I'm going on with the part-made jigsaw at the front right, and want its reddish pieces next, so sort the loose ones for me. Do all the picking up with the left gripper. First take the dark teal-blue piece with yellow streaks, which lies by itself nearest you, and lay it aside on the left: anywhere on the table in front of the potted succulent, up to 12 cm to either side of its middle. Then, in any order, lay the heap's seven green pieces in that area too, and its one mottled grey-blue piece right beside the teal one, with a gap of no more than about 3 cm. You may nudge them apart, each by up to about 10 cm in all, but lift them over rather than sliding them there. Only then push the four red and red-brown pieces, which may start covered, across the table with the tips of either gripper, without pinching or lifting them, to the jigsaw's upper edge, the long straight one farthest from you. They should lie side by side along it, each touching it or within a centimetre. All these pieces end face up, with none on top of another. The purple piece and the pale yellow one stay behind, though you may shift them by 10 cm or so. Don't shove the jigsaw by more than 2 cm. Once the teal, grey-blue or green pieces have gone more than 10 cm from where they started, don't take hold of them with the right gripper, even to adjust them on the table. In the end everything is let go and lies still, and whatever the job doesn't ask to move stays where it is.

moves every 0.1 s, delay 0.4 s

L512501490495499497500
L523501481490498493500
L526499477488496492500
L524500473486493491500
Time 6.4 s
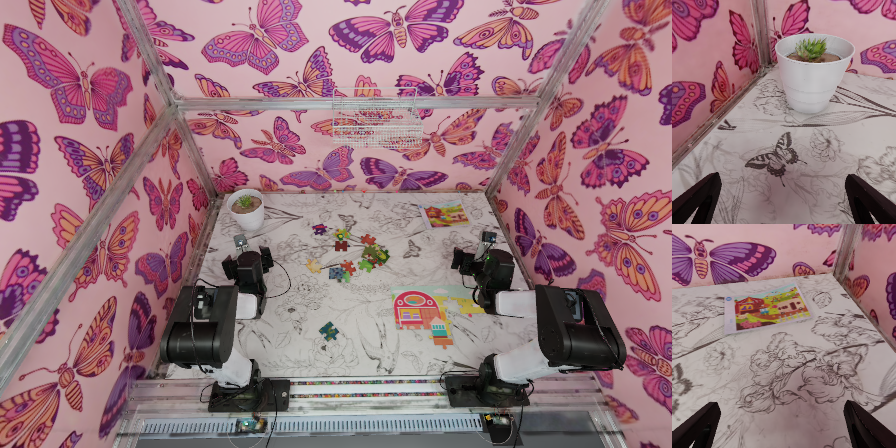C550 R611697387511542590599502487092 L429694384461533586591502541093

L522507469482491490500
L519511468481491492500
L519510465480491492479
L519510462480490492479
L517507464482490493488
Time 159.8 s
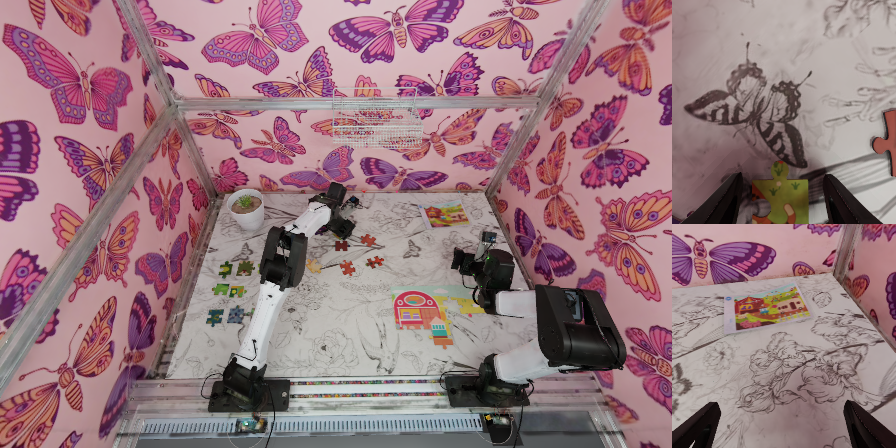C550 R611697387511542590599502487092 L510719424529589534575500434061

L497512494496499502494
L496512494496499502494
L495512494496499502494
L495512495496499502494
L495512495496499502494
L495512494496499502494
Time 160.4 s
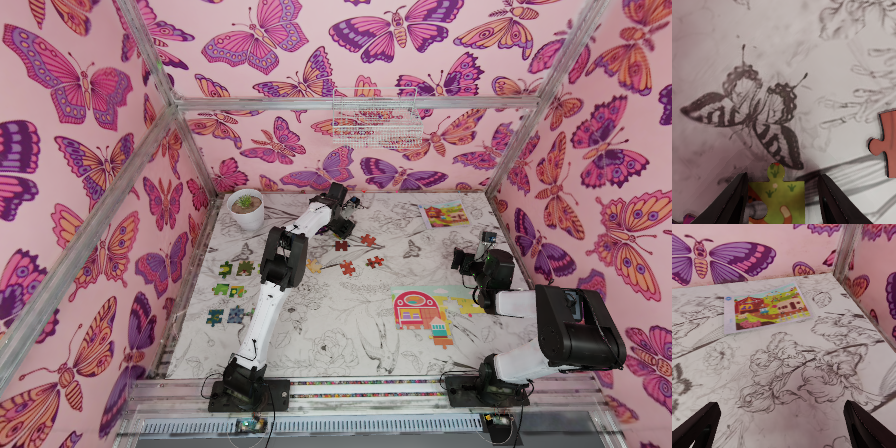C550 R611697387511542590599502487092 L511719424530589534575500434052

L494512494496499502494
L494512494496499502494
L494512493496499502494
L494512493496499502494
L494512493496499502495
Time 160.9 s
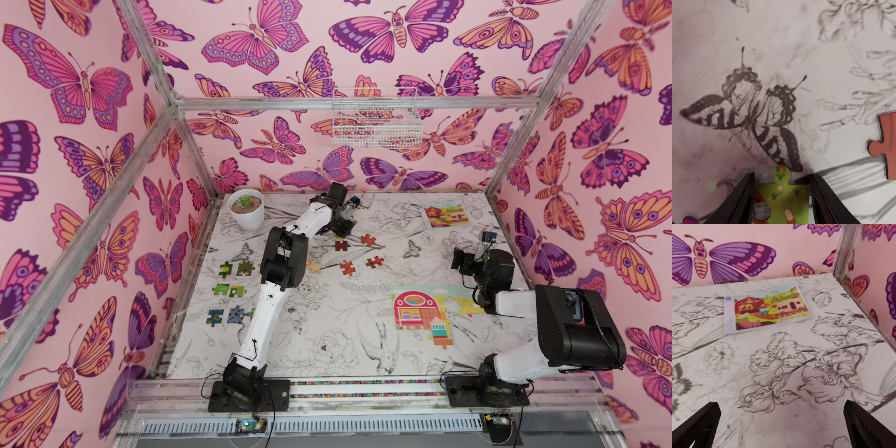C550 R611697387511542590599502487092 L511719424530589534575500434042

L494512493496499502495
L495492497500499501507
L497471500503499499500
L489455494503497499500
L481439487502494499500
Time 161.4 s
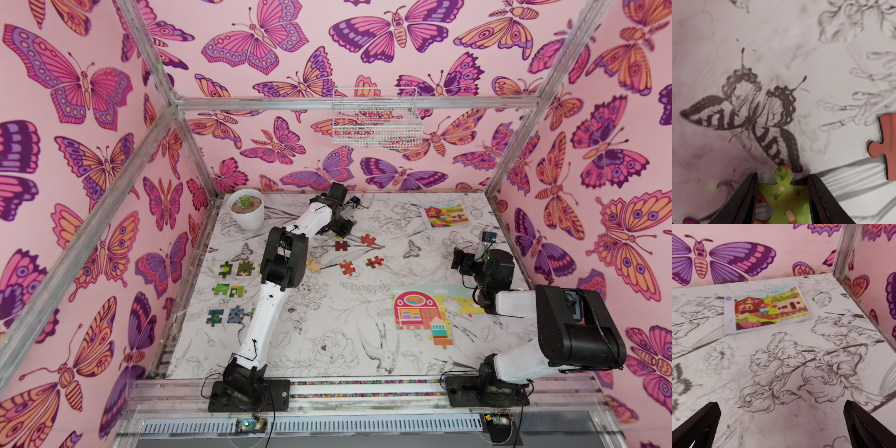C550 R611697387511542590599502487092 L511719424530589534575500434039

L471438480503491499500
L468438481506489497500
L463444484508487496500
L474451500510489495500
L474457502511489495500
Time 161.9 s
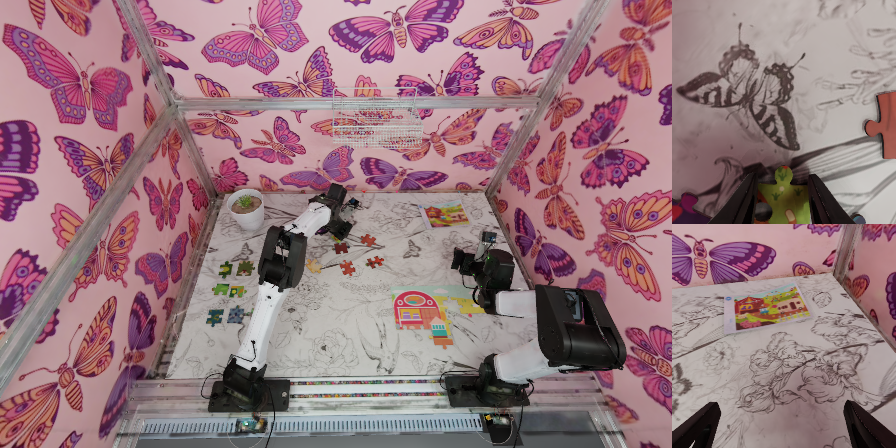C550 R611697387511542590599502487092 L508717419527591531576500435039

L473461498511489495500
L467462488509488496500
L476457500511490495500
L476455503513489495500
L474459499513488495500
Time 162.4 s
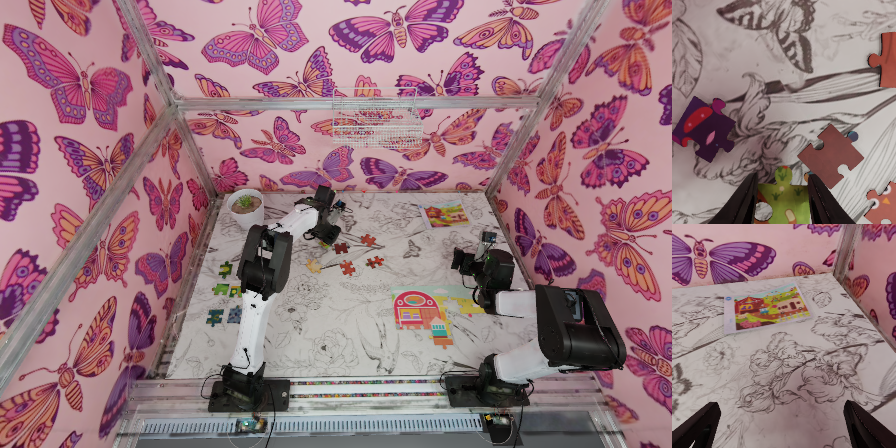C550 R611697387511542590599502487092 L496712408521593530583499444039

L467463489510487496500
L475462498511490496500
L475462501512489496500
L473465497511489496500
L466467488509487497500
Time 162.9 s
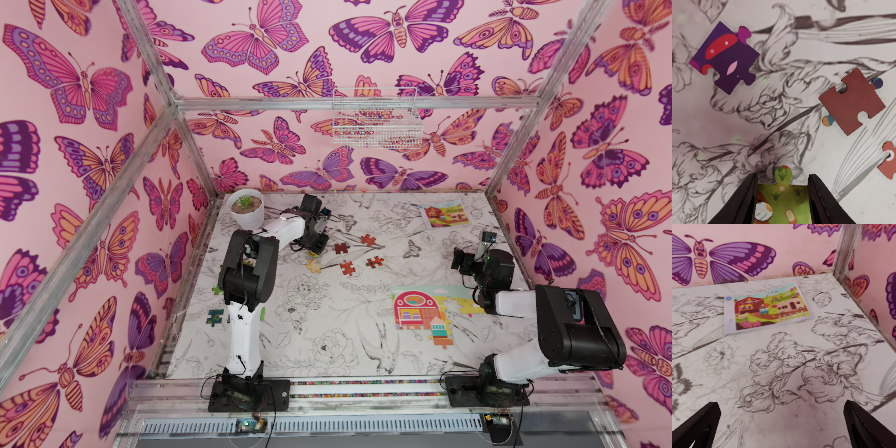C550 R611697387511542590599502487092 L485711398518593531589499454039

L473466497510490497500
L474466497511490497500
L472469494511489497500
L465471486509487497500
L473470495510490498500
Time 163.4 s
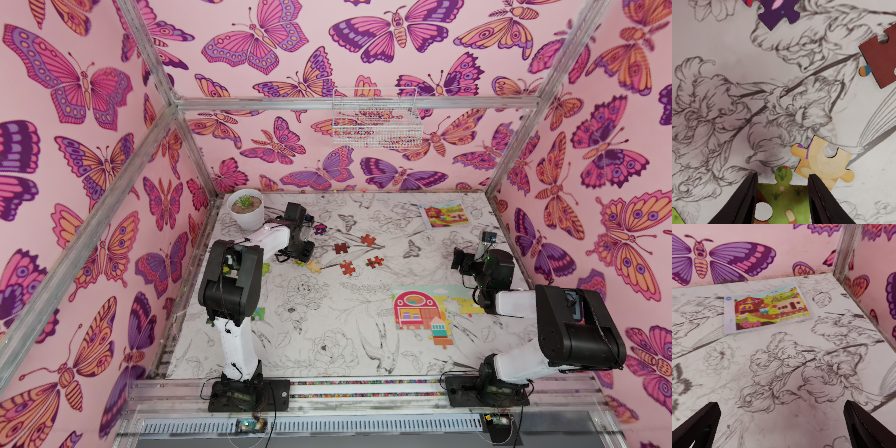C550 R611697387511542590599502487092 L473710390513593533594499465039

L474470497510490498500
L472472493509490498500
L465475485508488498500
L473473492509490499500
L474478491509491499500
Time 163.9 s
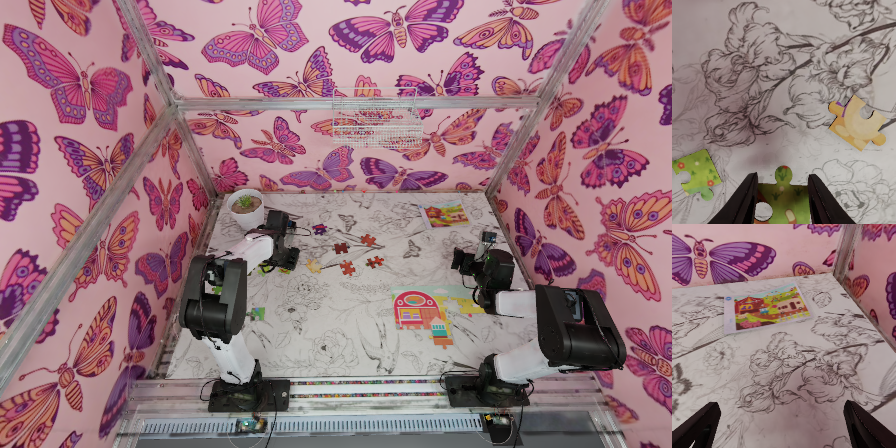C550 R611697387511542590599502487092 L462708382509593535597499476039

L473484489508490499500
L468489485507489499500
L471493490508490499500
L477496497510492499500
L481498501510494500500
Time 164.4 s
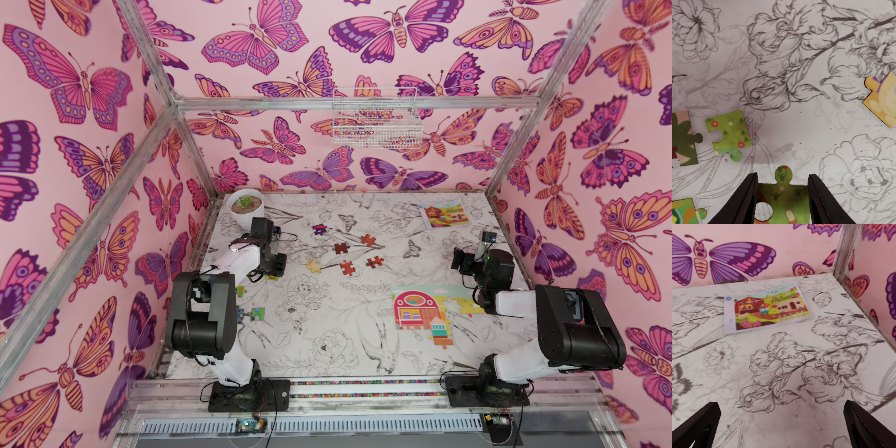C550 R611697387511542590599502487092 L452707374505593536599499487039

L487491507511496500500
L491488513512497500500
L492488515512498500500
L492491513511498500500
L492492512510498500500
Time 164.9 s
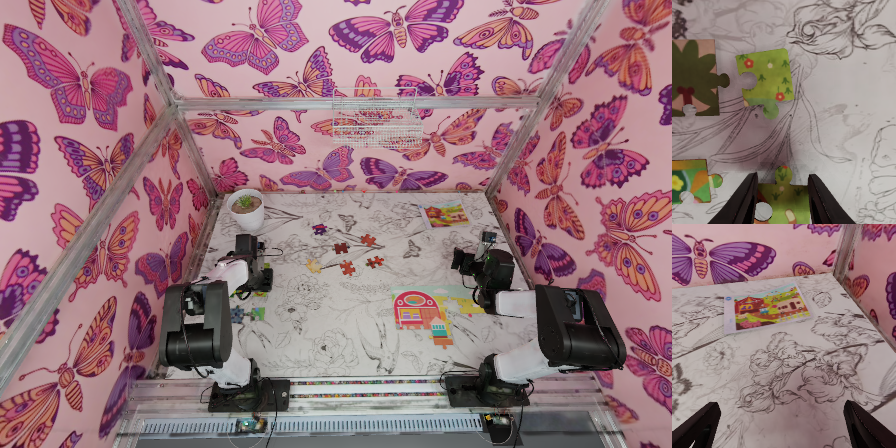C550 R611697387511542590599502487092 L442715365501595533600499499039

L494492512509499500500
L495492512509499500500
L495493512508500500500
L496494512508500500500
L496494512508500500500
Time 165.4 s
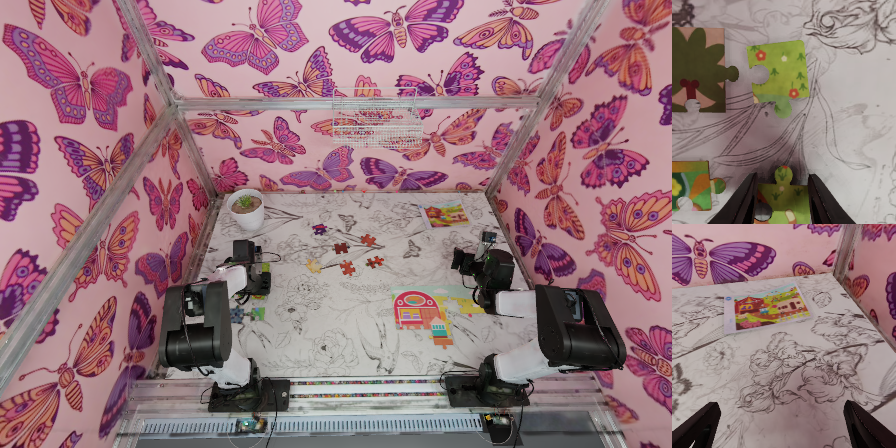C550 R611697387511542590599502487092 L441717364500593536600499502039

L496493510507500500514
L496493508505500500514
L496493507505500500509
L496493505504499500500
L496493505504499500500
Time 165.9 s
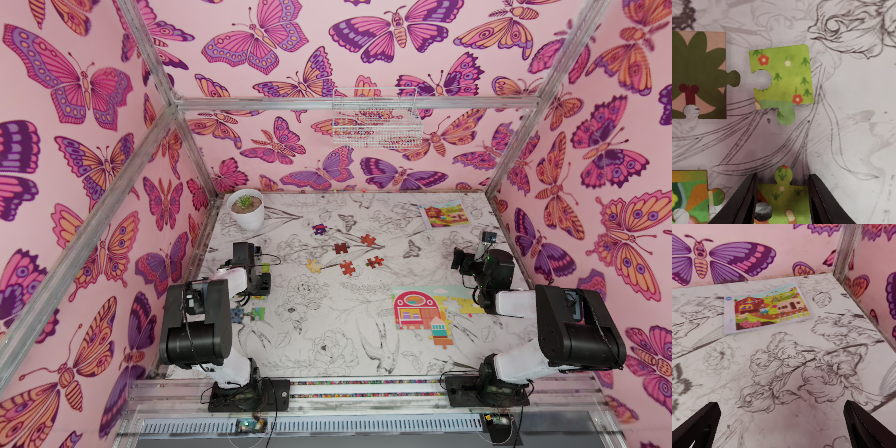C550 R611697387511542590599502487092 L440719365500592539600500502041

L497493504503499500500
L497493504503499500500
L497493504503499500500
L497493504503499500500
L497493504504500499500
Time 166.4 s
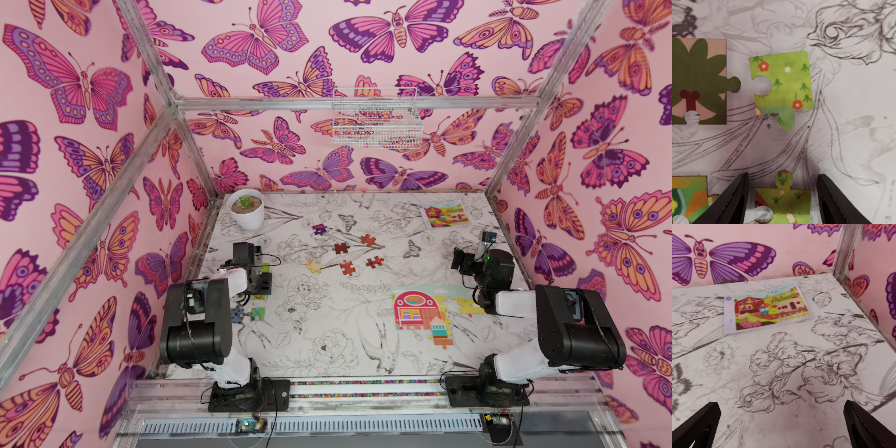C550 R611697387511542590599502487092 L440719366500592540600500502052

L497493504503500499500
L497493504503500500500
L498493504503500500500
L498493504503500500500
L498493504503500500500
L498493504503500500500
L498493504503500500500
L498493504503500500500
L498493503
L500493504
L500493504
L501493504
L501493504
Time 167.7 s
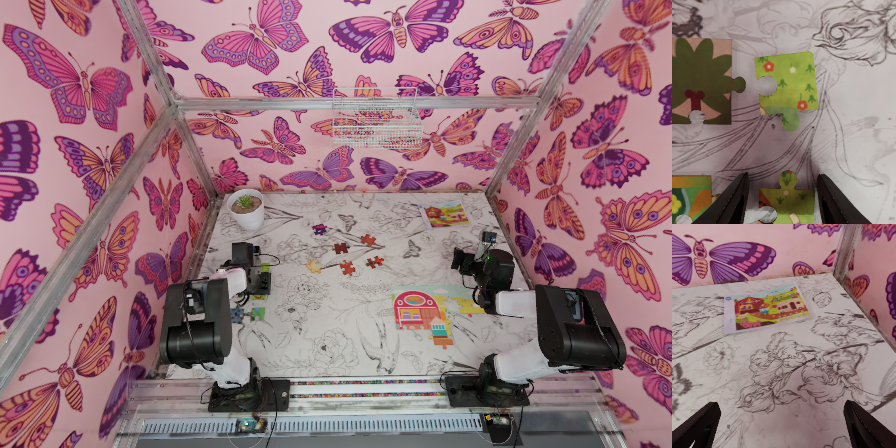C550 R611697387511542590599502487092 L439719366499592540600500502052

R489500510497495499500 L501484504
R477501520493489497500 L501474504
R473500525492487497500 L501469504
R467504524490484496500 L500458507503500500500
R465510519487483496500 L501452505
R465513515486484496500 L501453503
R461512515485482496460 L501452500501500499540
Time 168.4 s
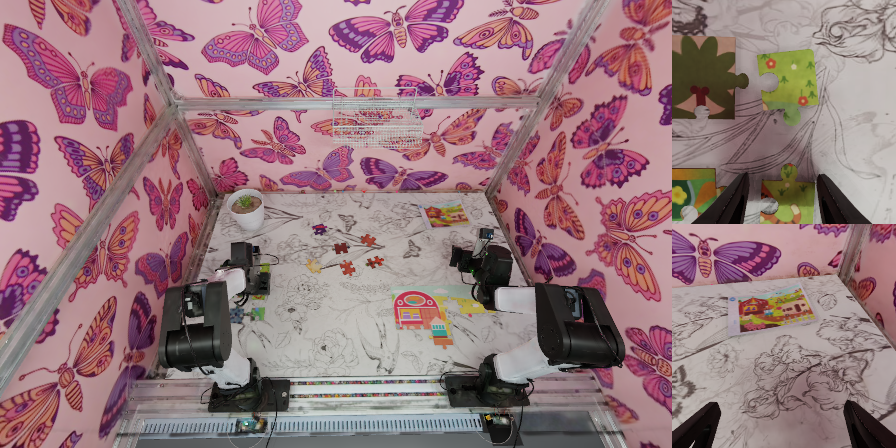C550 R610697389510543590599502489092 L439718365499592540600500502052

R458512513485481495460 L502453497499500499540
R463513509486483496462 L502461496499500499522
R461513506486482496482 L502464496
R459514504485481495490 L502469495
R463513503486483496500 L502473497
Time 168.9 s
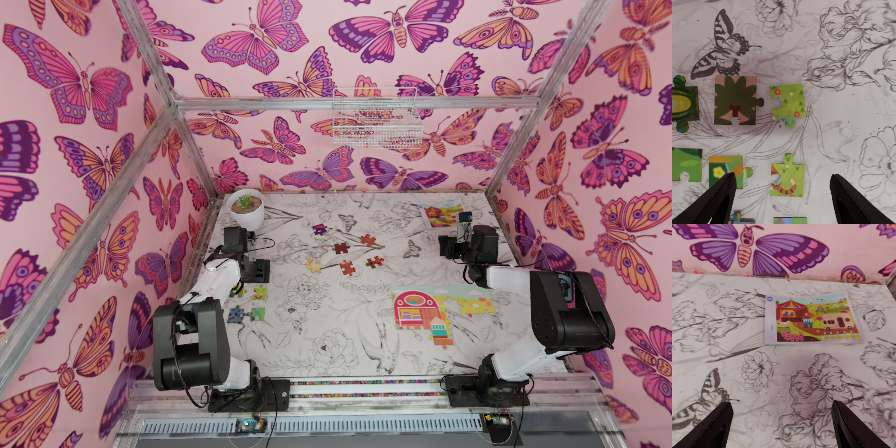C550 R596695401493552585599497510064 L439701368499590543600500502081

R460511500486482496500 L502478499
R458513497485481496500 L501485499
R463512496486483496500 L501488500
R460512493486482496500 L501487502
R458512489485481496500 L501487503503500500500
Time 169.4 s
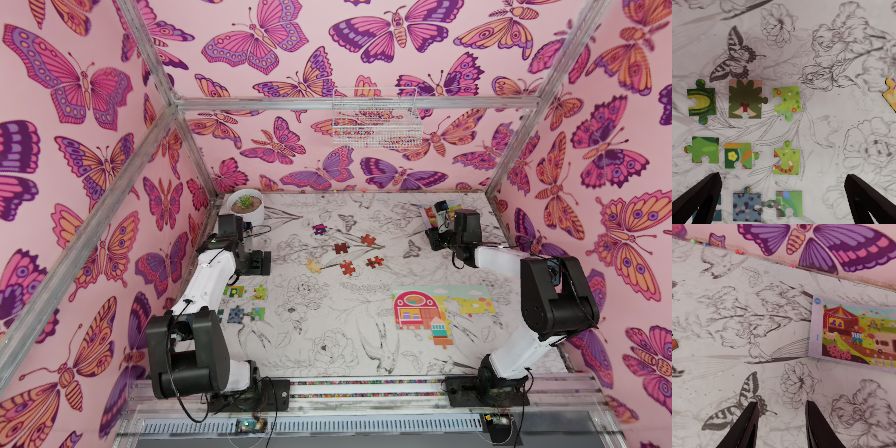C550 R582695406480563575595494531036 L439691368499591541600500502092

R463512490487483497500 L501487504504500500500
R461512486486482497500 L501486505504500500500
R460513483484481496500 L501486505504500500500
R465511484486483497500 L501486505504500500500
R462510480486481497500 L501486505504500500500
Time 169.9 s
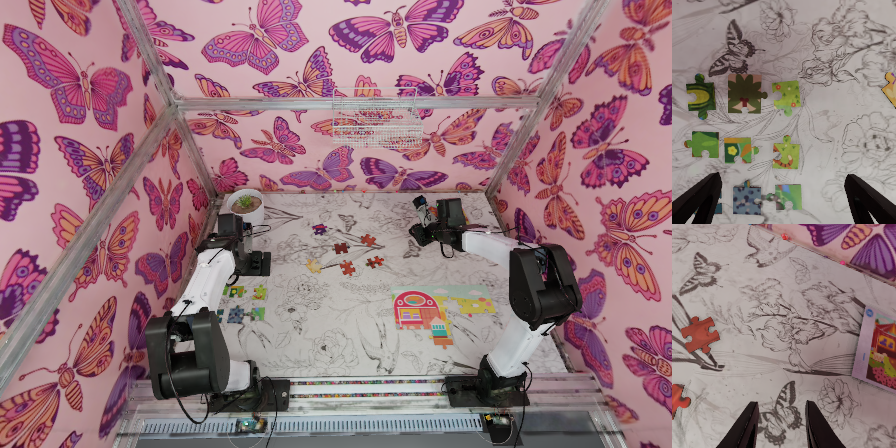C550 R569696408470571563588495548036 L439691366499592539600500502092

R461511475484480496500 L501486505504500500500
R467511478486483497500 L501488505504500500500
R464511473485482497500 L501492503
R464512468483481497500 L501497501
R471511473485484497500
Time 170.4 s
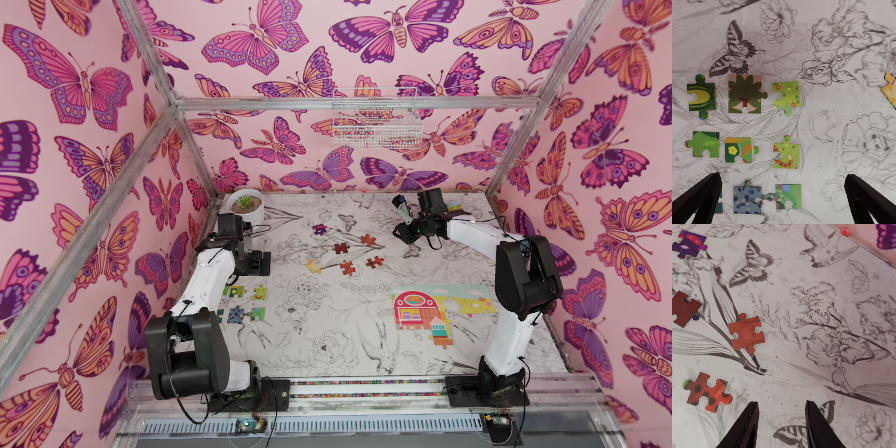C550 R553696406461580546575498566036 L439690367499592540600500502092

R473515471485484497500
R477519468483485496500
R483518474486488497500
R487522476486491497500
R492524477487493497500
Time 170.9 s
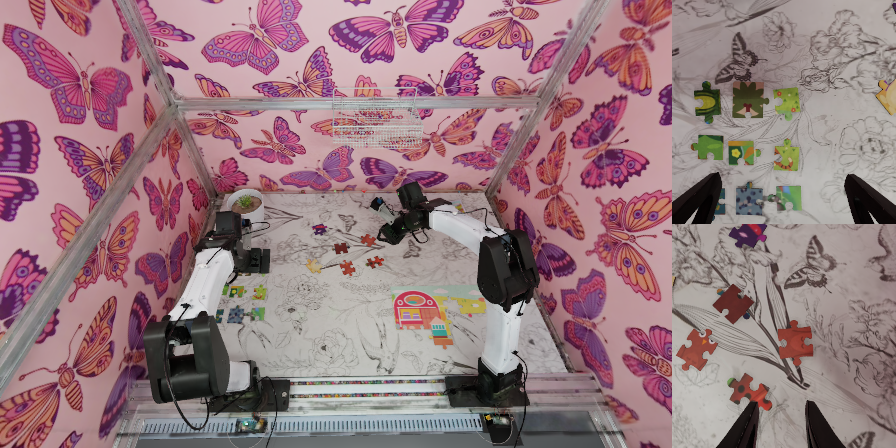C550 R539697401456585528560504580036 L439687367499591542600500502092

R493525481487494498500
R492524482488494498500
R493517484490495499500
R494513485492495499500
R495512487493496500500
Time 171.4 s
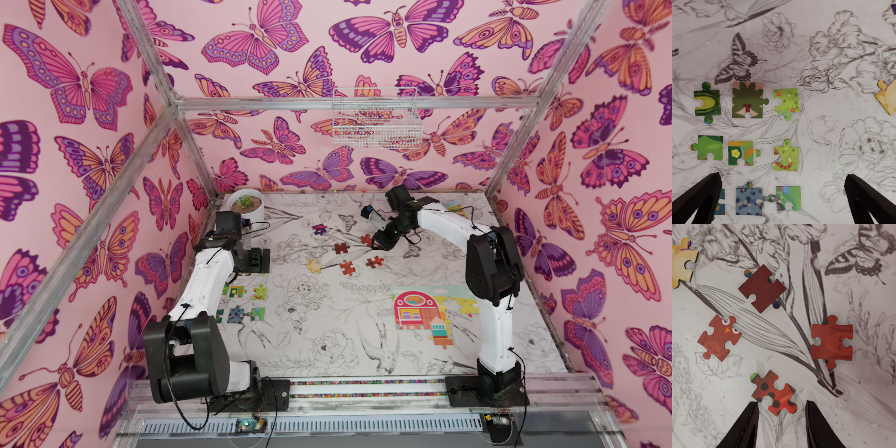C550 R534703395458590514552512584036 L439687368499591542600500502092

R496513488493496500500
R496515488492497499500
R496516487492497499500
R496514488493497499500
R496510488494497500500
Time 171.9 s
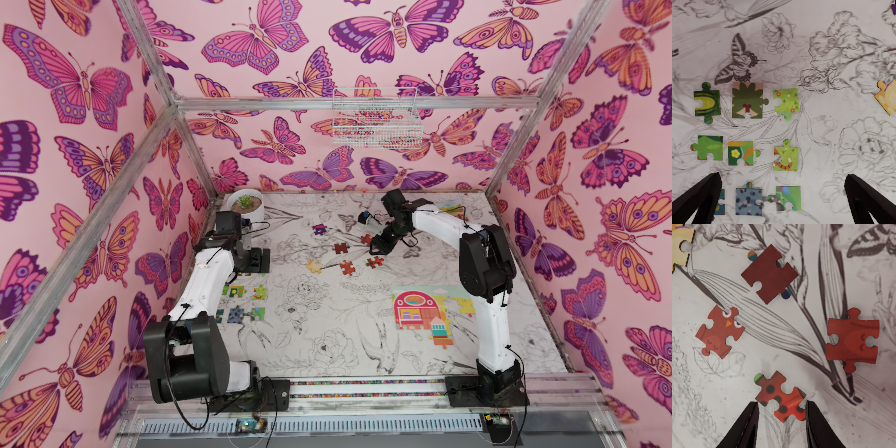C550 R533707393459591508550515585036 L439687368499591542600500502092

R496508488494497500500
R496507489494497500500
R496507489494497500500
R496507489494497500500
R496507489494497500500
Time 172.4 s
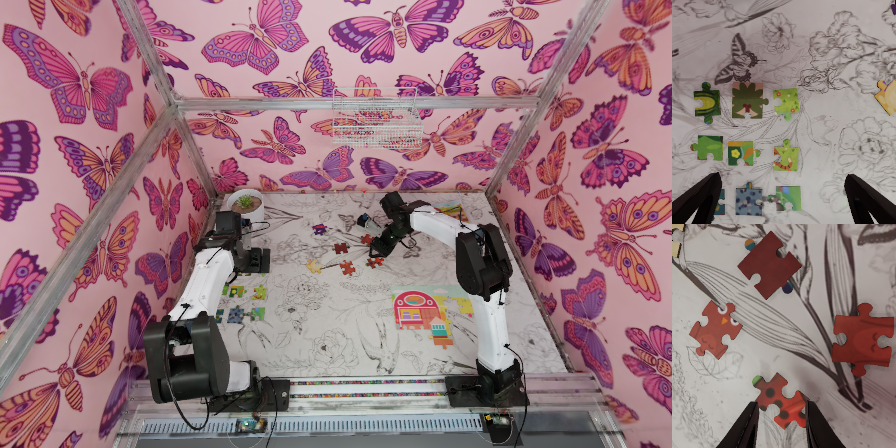C550 R533710393460592505550517585036 L439687368499591542600500502092

R496506489495497500500
R497506490495498500500
R498504491496498500500
R498504491496498500500
R498504492496498500500
R498504492496498500500
R498504492496499500500
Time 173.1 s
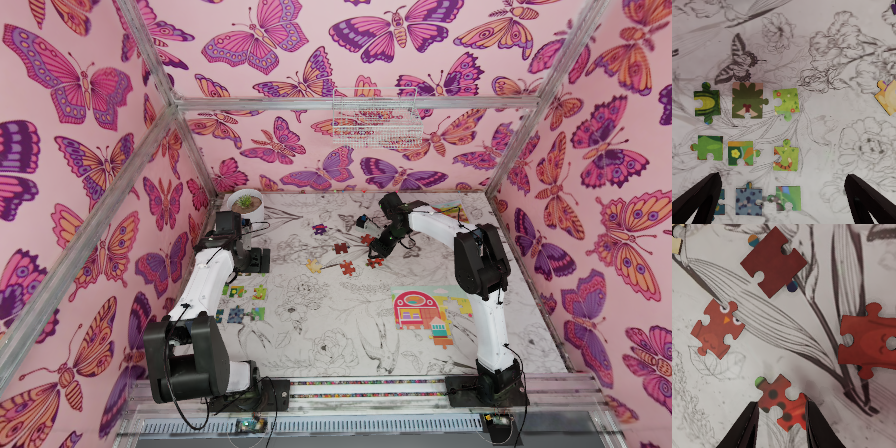C550 R533711392460592503549518585036 L439687368499591542600500502092

R498504493497499500500
R498504493497499501500
R498504493497499501500
R498504493497499500500
R498504493497499500500
R498504493497499500500
R498504493497499500500
R498504493497499500500
R497507491496499500500
R497510490495499500500
R497512490494499500500
R498514489494499499500
R499513489494499499500
R498512490495500499500
R499509491495500499500
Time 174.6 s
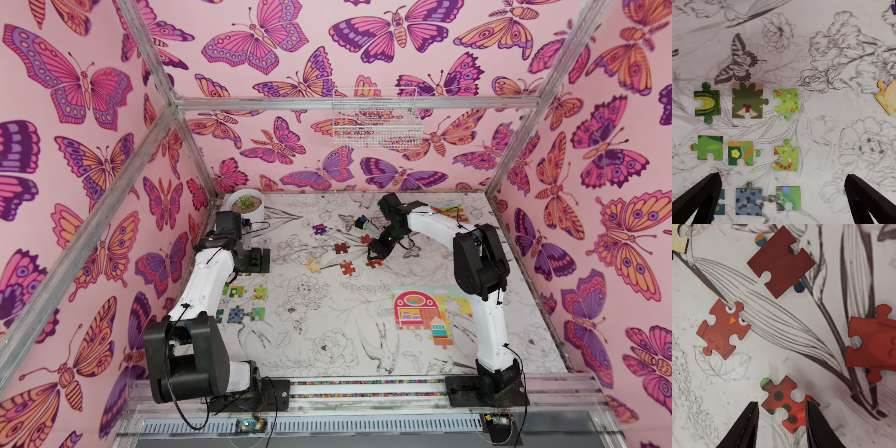C550 R532712391460592502548520585036 L439687368499591542600500502092

R500508492496500499500
R501507494496500500500
R501505494496501500500
R501505494496501500500
R502505495497501499500
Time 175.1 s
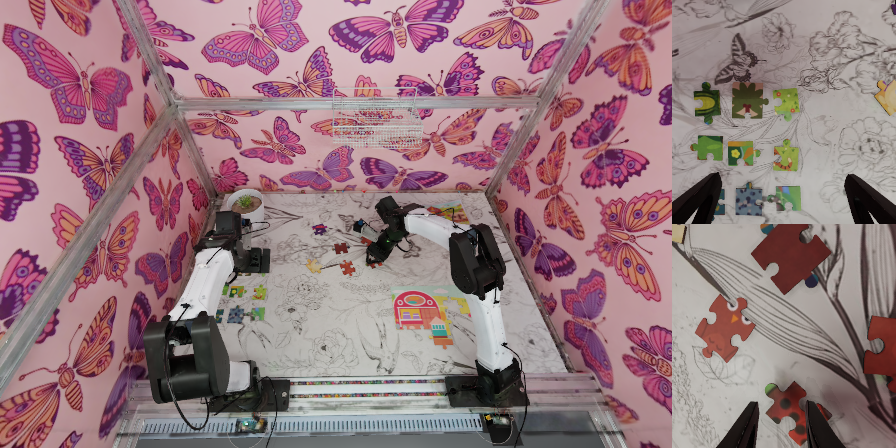C550 R531714389460592499547522585036 L439687368499591542600500502092

R502505495497501499500
R502505495497501499500
R502505495497501499500
R502505495497501499500
R502505495497501499500
R502505495497501499500
R502505495
R501504496
R501502497
hold
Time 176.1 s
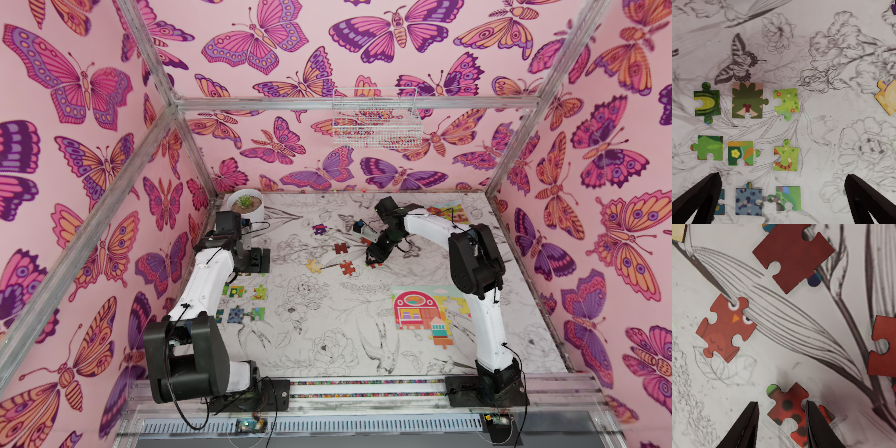C550 R531715389460592498547522585036 L439687368499591542600500502092

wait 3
R500502500
R501505500499500500500
R501505500
R501507500
R501508499498500499500
R501507500
